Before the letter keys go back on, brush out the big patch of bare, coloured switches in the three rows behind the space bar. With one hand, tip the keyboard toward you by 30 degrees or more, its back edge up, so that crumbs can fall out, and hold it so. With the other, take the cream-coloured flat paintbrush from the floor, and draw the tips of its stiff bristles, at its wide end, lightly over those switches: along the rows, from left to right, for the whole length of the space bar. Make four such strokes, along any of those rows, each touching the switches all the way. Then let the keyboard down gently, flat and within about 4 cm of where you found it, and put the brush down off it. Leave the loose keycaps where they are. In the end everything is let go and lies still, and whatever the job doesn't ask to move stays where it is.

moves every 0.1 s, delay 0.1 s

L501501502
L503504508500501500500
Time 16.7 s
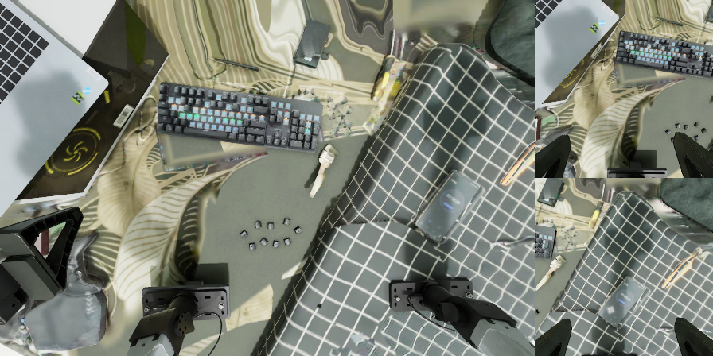C591 R610562245501589545600499501092 L437562241499589545600499504092

L506509517501502501500
L512516527501504501500
L519523533501505501500
L525528538501505501500
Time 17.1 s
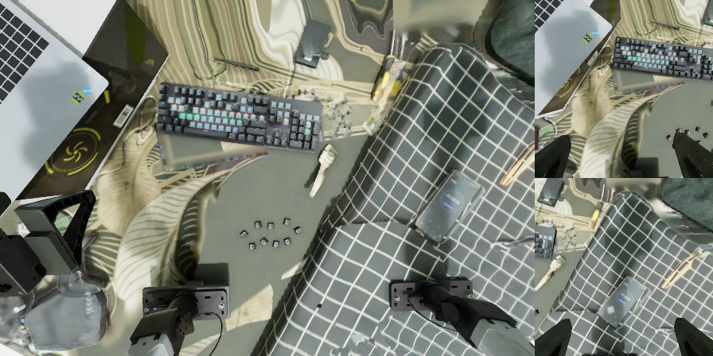C591 R610562245501589545600499501092 L440565248500588548600500500092

L533534540501506500500
L541539541501506500500
L550544539501506500500
L558548535502507500500
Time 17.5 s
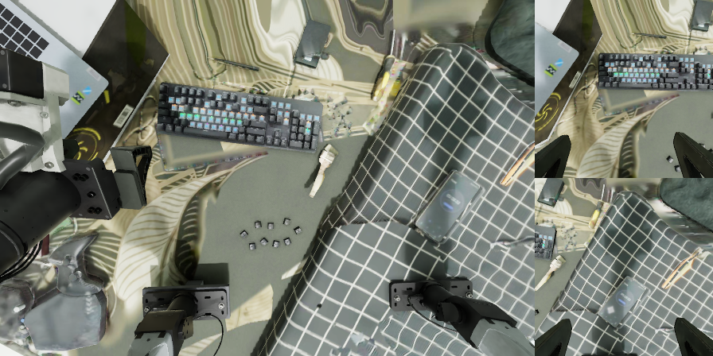C591 R610562245501589545600499501092 L453576263505586551599501489092

L564552528502507500500
L569555520502507500500
L573557511502507500500
L575558502502506499500
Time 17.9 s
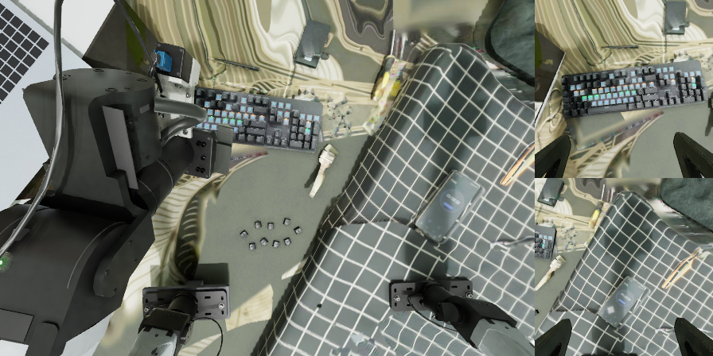C591 R610562245501589545600499501092 L477593273512583554597502475092

L574557492502506499500
L570556483502506498500
L565553475503506498500
L559550469502505498500
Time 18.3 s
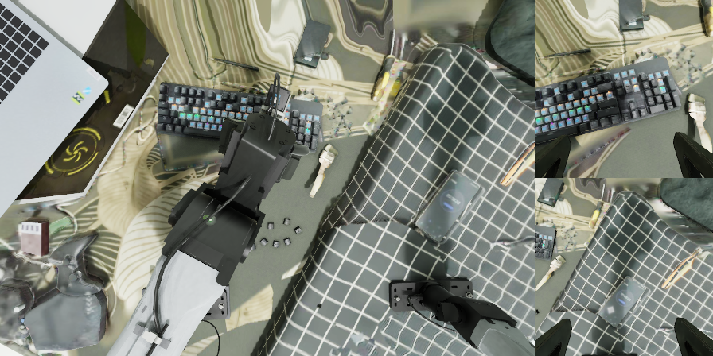C591 R610562245501589545600499501092 L504612270522579557593501462092

L552546465502504498500
L544541464502504497500
L535536465502503497500
L527530467501502498500
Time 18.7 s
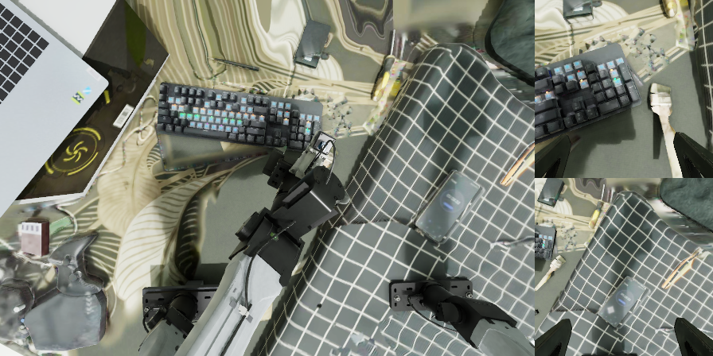C591 R610562245501589545600499501092 L523627258531576557588499453092

L521525472501501499500
L514518479501500499500
L507512487
L502506494
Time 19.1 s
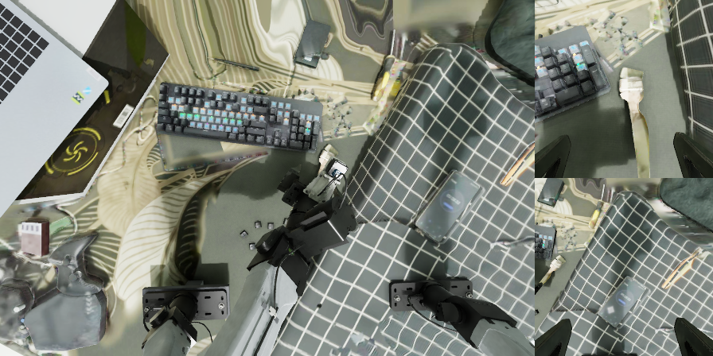C591 R610562245501589545600499501092 L531634249535575556586498449092

L500503499
hold
hold
L500502500
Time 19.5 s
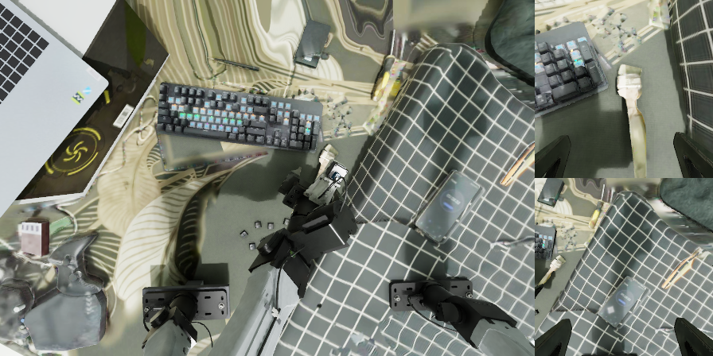C591 R610562245501589545600499501092 L531635248535575556586498449092

L500502500
L500502499
hold
hold
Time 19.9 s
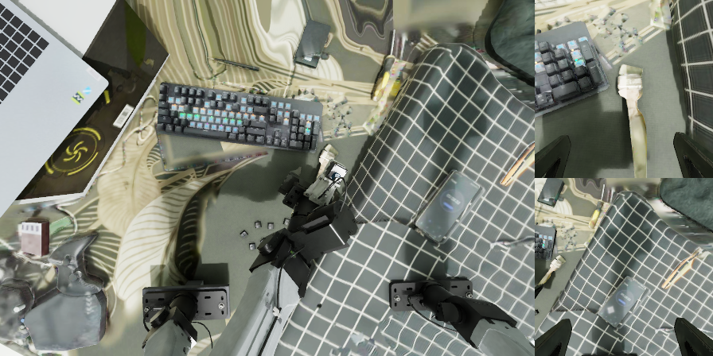C591 R610562245501589545600499501092 L531635248534575557587498450092

hold
hold
L506510501498501501483
L512520503497501502483
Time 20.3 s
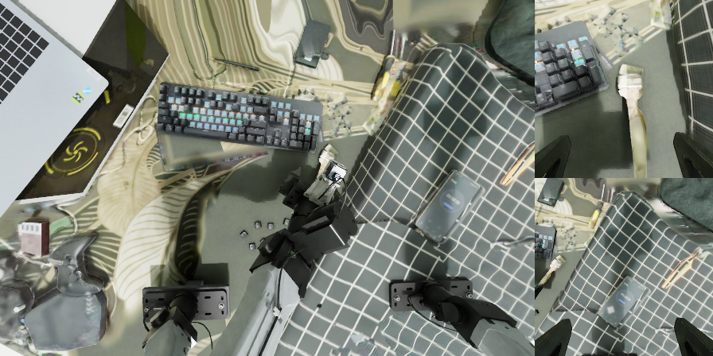C591 R610562245501589545600499501092 L531636248534575557587498450088

R494503513501497501500 L518525505496501503475
R489507526502493503500 L524519509498501502483
R483511536503490504500 L525511511499501500489
R477513538503488505500 L520509510499500500500
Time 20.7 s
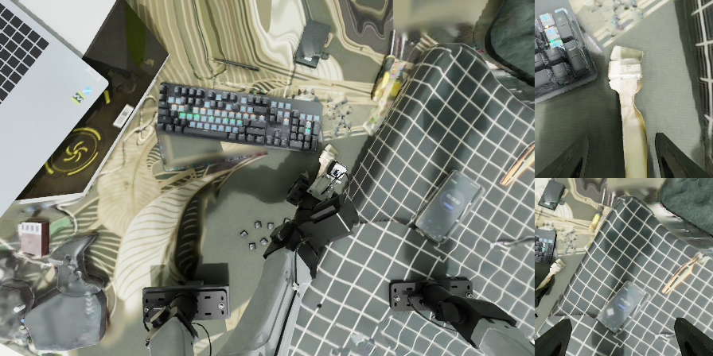C591 R610563250499588547600499503092 L534646248530580553586501450059

R473513536503487506500 L514503508
R471513535503487506500 L510497507
R470515534502486506500 L509492506501500498460
R469516533502486506500 L508490506501500498460
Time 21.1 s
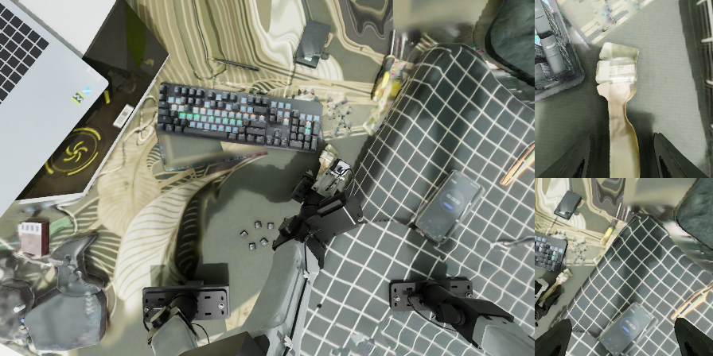C591 R604567262491586550599502514092 L536650248529581551586501450046

R467516532502486506500 L508490506501500498465
R466516531503486506500 L508489506501500498474
R465516530503486506500 L508489506501500498475
R464517528503486507500 L508488506501500498475
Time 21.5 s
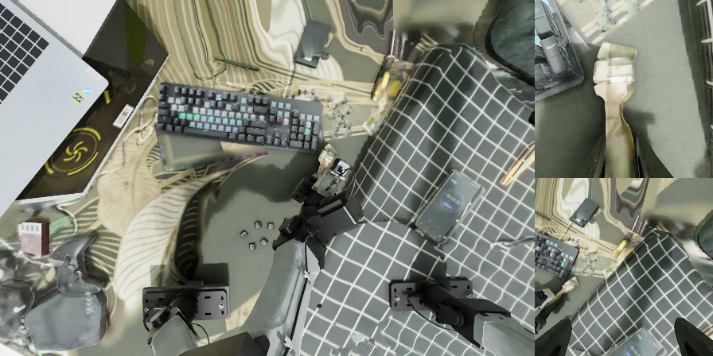C591 R596572273481584551596506527092 L536650248529581551586501450026

R466517523502487506500 L507473506
R468516519501488506500 L506458506
R470514516501489505500 L505447506502501497490
R467516518502488506500 L500441510505499493490
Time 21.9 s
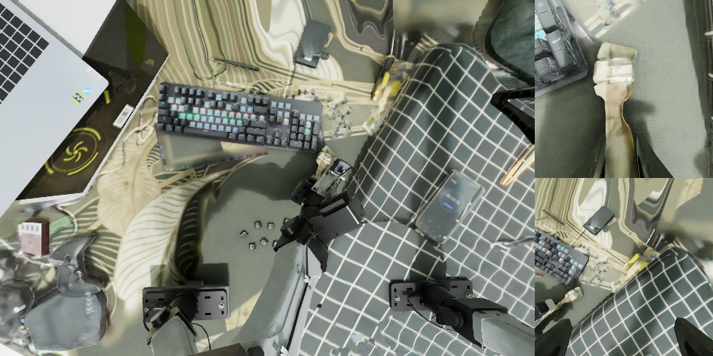C591 R589577282472581551593509537092 L534648247525584549586504450026

R463518521502487506500 L494438513506497491490
R460522520502486506500 L481447511505496492490
R459524519502486506500 L468460507504495494490
R458522516502486506500 L460474504502494495490
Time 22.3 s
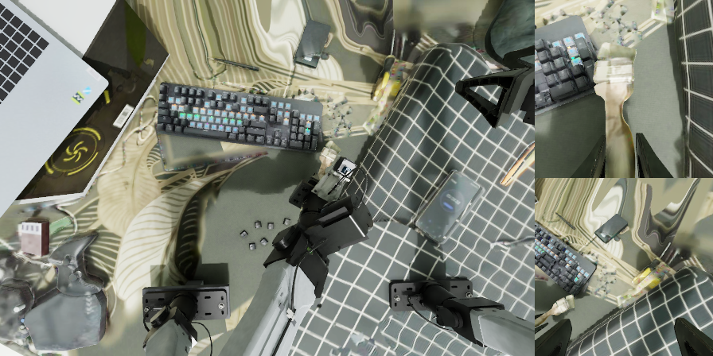C591 R580583289463578550588511547092 L531633248528580553588501452026

R458523514501485507500 L460480502502494495490
R457525512501485507500 L461483503503494494490
R456524512502485507500 L462484504503494493490
R455523509502485507500 L461487504503494493490
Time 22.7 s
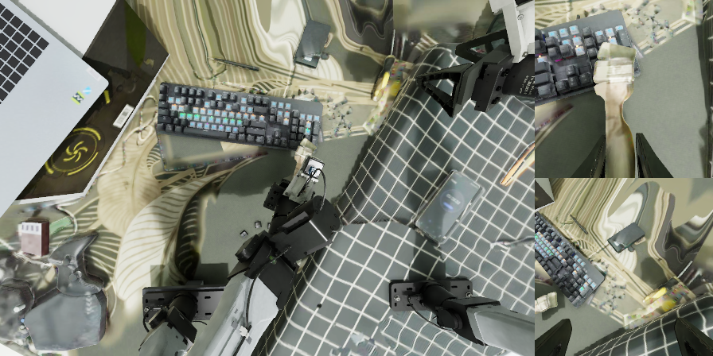C591 R569591295454575547581513558092 L517631249525579556592499460026

R455525506502485507500 L461488503503494493490
R456526504501485507500 L461489502503495494490
R456528502501485506500 L462489502504495494490
R456529500501485506500 L462489503504496494490
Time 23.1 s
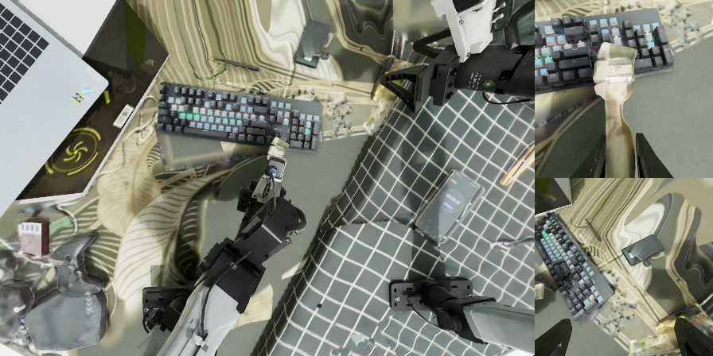C591 R557598299444570544572515568092 L502630249523577560595495470026

R455528499501485506500 L462490502504496494490
R456529496501485507500 L462491502504497494490
R456529495501485507500 L463491501504497495490
R457529492501485507500 L463492501504497495490
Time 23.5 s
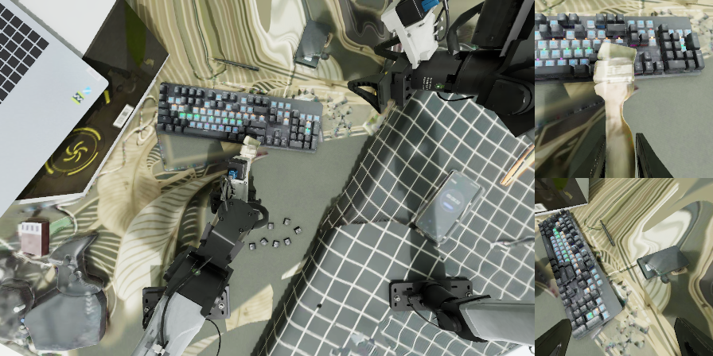C591 R545606301435566538562515577092 L487630249521574564597490480026

R457530490500485507500 L464491501504498495490
R457531487500485507500 L464492501504498495490
R458531485500485506500 L465492502504498495490
R459531483500485506500 L466492502505499495490
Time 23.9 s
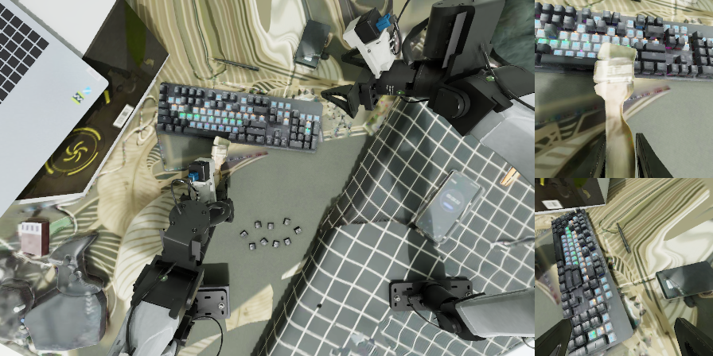C591 R534615301428561532551516585092 L472631249517572567599487490026

R460531482501485506500 L466492501505499495490
R471522485500488505500 L480491501504502496490
R474521483499489505500 L484491503505503497490
R475518485500490505500 L485491504505503497490
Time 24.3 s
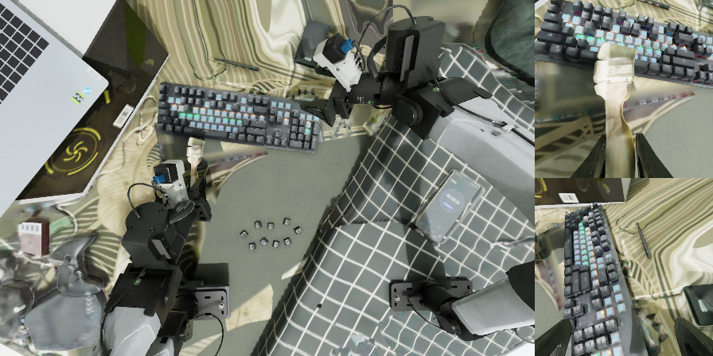C591 R524623298422557524540516590092 L460631250515571569598482497026

R475520484500490505500 L481492504505501497490
R480519484498491503500 L490493503504503498490
R482517484498492503495 L495495505503504499490
R484513487499493503495 L497497507502505499490
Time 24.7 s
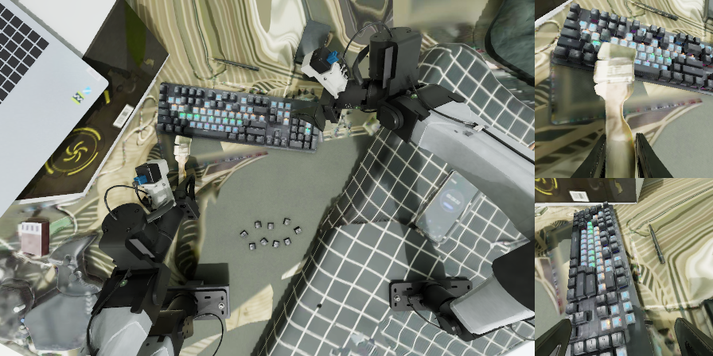C591 R519627295419555520534516593091 L455630251514569571598480500026

R484512487499493504500 L495497509502504500490
R484513487499493503500 L495494511503504500490
R486514487499494503500 L496490514505504500490
R486513487499494503500 L495488516506504500490
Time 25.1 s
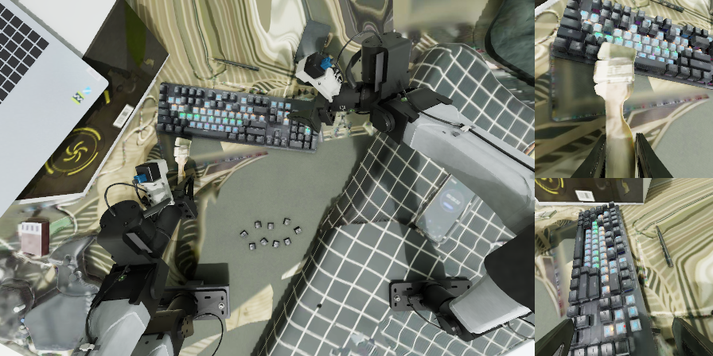C591 R517629294417553518530516594088 L453633250515571569598479500026

R487513487498494502500 L495486517506504500490
R487513487498494502500 L495486518506504500490
R489511489498495502500 L497485516506504500490
R490507491499495502500 L499485514506504501490
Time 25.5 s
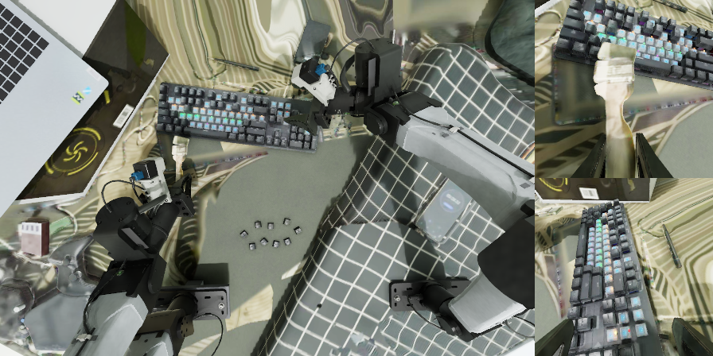C591 R515631293416552516528516595088 L451634251515571569598479500026

R491505492499496502500 L500484513506503501490
R492505493499496502500 L499484513505503501490
R492505493499496502500 L499484513505503500490
R492505493499496502500 L499484513506503500490
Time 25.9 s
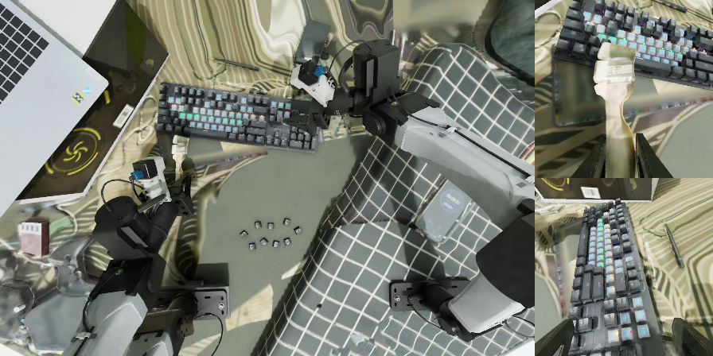C591 R514632292416552515527516595088 L451634252515571569598479499026

R492504493499496502500 L500485512505503500490
R492504494499497502500 L500486512505503500490
R492504494499497502500 L500486512505503501490
R492505494499497502500 L500486511505503500490
R492505493499497502500 L499486512505503500490
R492505493499497501500 L500486511505503500490
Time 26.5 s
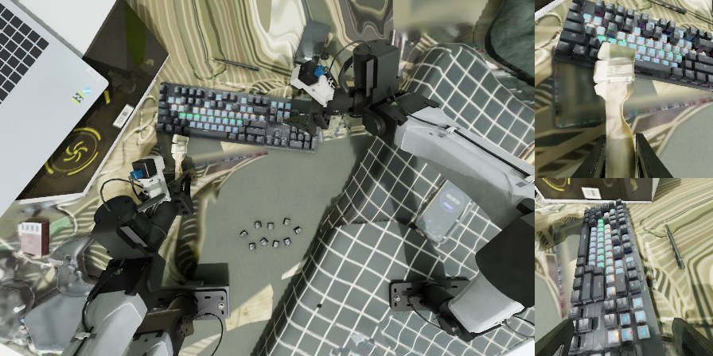C591 R514632292416552515527516595088 L451634252516571569598479499026

R493506493498497501500 L500486512505503500490
R493506492498497501500 L500486512505503501490
R493506493498497501500 L500486511505503501490
R493506493498497501500 L499486512505503500490
R487518495498497501500 L499487512505503500490
R481530498498497501500 L499487513505503500490
R477539499498497501500 L499488513505503500490
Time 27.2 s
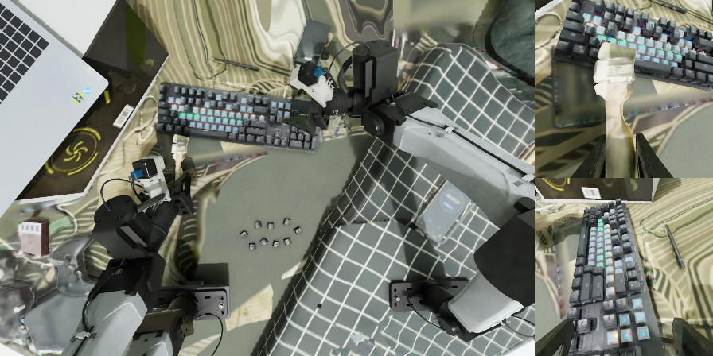C591 R514634293416552515526516595088 L451634252516571569598479499026

R477537501 L498487514505503500490
R482527502 L498487515506503500490
R487519504 L498487515506503500490
R490513503 L498487515505503500490
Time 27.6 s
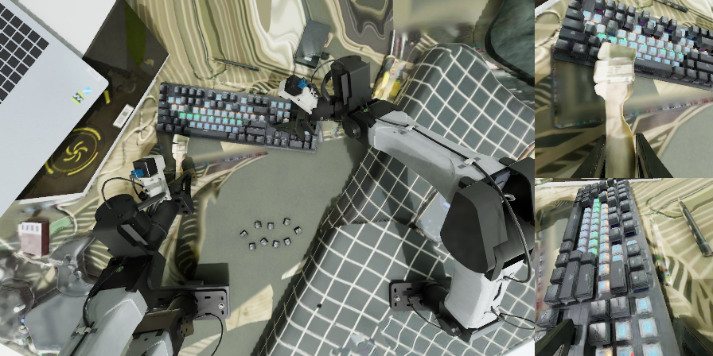C591 R510647292416552512524517595088 L451635252516571569598479499026

R491511502 L498488514505502500490
R493512500 L497487515506502500490
R494512499 L497488514505502500490
R494511499499500500474 L498489514505502499490
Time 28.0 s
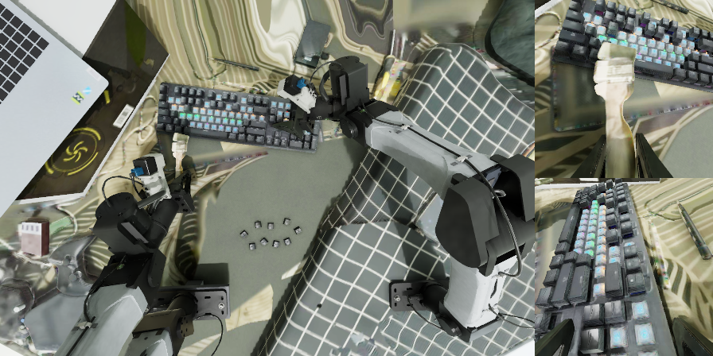C591 R509647293415550512524517596088 L451635253516571569598479500026

R494511499499500500474 L498488514505503499490
R497510498499500499485 L498488515505503499490
R498508497500499499487 L498487515505502499490
R499503497501499499487 L498487515505502500490
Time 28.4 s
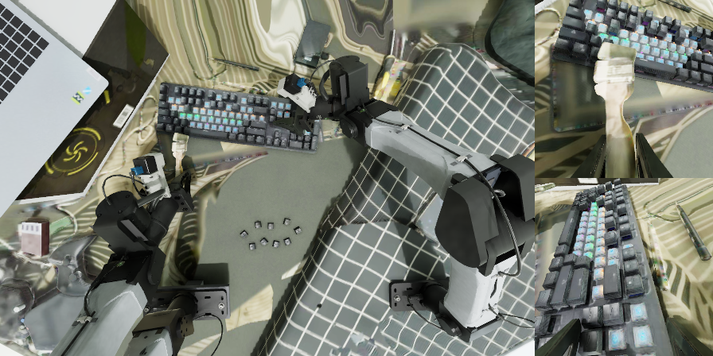C591 R508647293414550513524517595075 L450636253516571568598478500026

R500499497502499499487 L498487515505502500490
R500496496506500498490 L497488515505502499490
R500493495510500498490 L497488515506502499490
R500488494516499497490 L497488515506502499490
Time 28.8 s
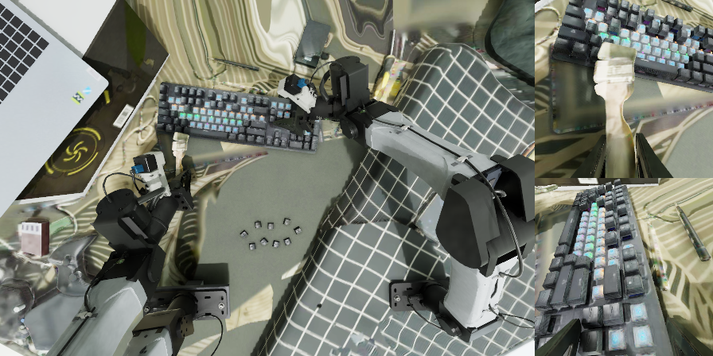C591 R509647293414550514525516596075 L450637254516571568597478500026

R499485493520499496490 L498488514505502499490
R498484491523499495490 L498489514504502499490
R498483490524499495490 L498488515505502499490
R497484489525499495490 L498488515505502499490
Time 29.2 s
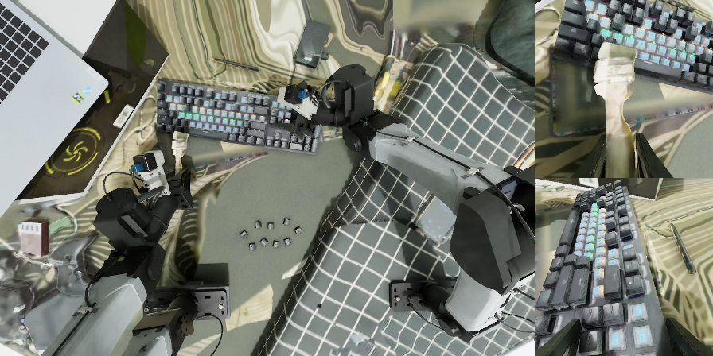C591 R509642292416548524525497597075 L450638255516571568597477500026

R497484489525499495490 L497488514505502499490
R497490491518498495490 L497487514505502499490
R497492492516498495490 L497487515506502499490
R497492491517498495490 L498487515506502499490
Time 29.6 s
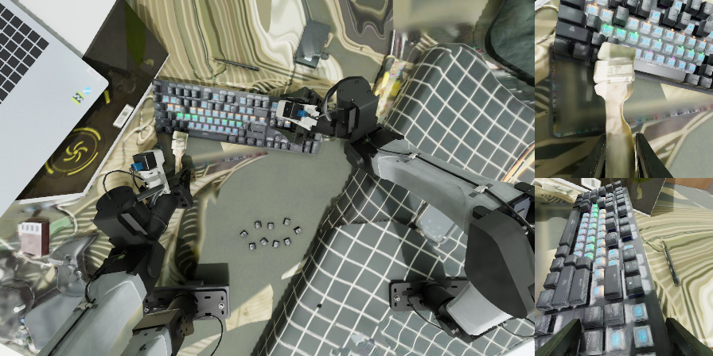C591 R509638289417545533525478594075 L450638255516571568597477501026

R496491490518498495490 L498488514505502499490
R497493491517498495490 L498488513505502499490
R497494491516498495490 L498488514505502499490
R497494491515498495490 L498488514505502499490
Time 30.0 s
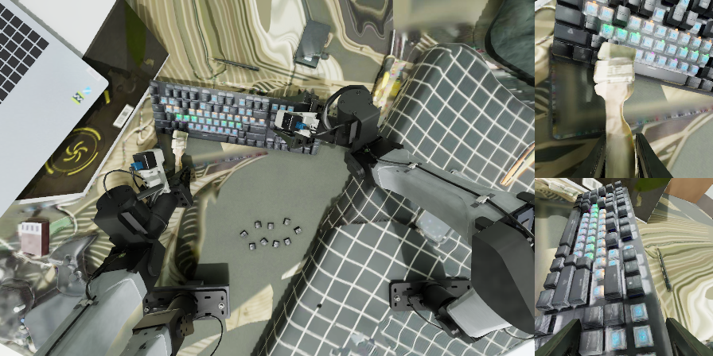C591 R508635287418542538525466591075 L449639255516571568597477501026

R497495492515498495490 L498488514505502499490
R497496492514498496490 L497488515505502499490
R497498493511498496490 L498487515505502499490
R497499495508498496490 L498487514505502499490
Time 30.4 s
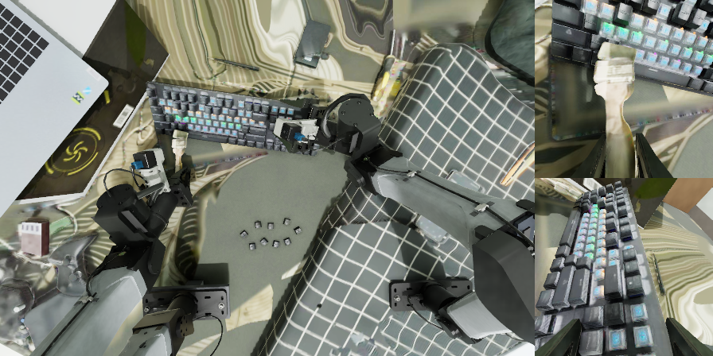C591 R508633286418540542524457587075 L449639256517571568597477501026

R497500496507498497490 L498486513505502499490
R497500496507498497490 L498487513505502499490
R497500496507498497490 L498487513505502499490
R497500497506498497490 L499487513505502499490
